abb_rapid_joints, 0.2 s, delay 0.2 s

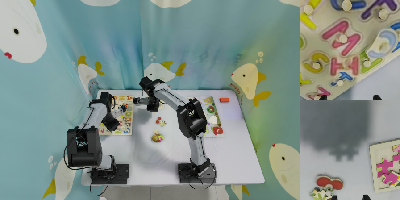R joints 34 118 97 -65 1 -47, 339 1 84, 5 3 -100, 99 -15 5, 27. L joints 3 85 53 -58 0 48, 236 240 69, -1 0 -100, -71 -70 0, 50. Camera -115 18 930, 52 0 -85, -1 -100 0
T_ROB_R: MoveAbsJ [34.1,118.4,96.9,-65.3,0.7,-47.4], vmax, fine, tool0;
T_ROB_R: g_MoveTo 27.2;
T_ROB_L: MoveAbsJ [2.5,85.2,53.2,-58.4,0.2,47.5], vmax, fine, tool0;
T_ROB_L: g_MoveTo 50.2;

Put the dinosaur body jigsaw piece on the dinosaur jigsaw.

T_ROB_R: MoveAbsJ [30.1,135.6,120.0,-74.8,0.1,-34.3], vmax, fine, tool0;
T_ROB_R: g_MoveTo 12.1;
T_ROB_L: g_MoveTo 49.0;
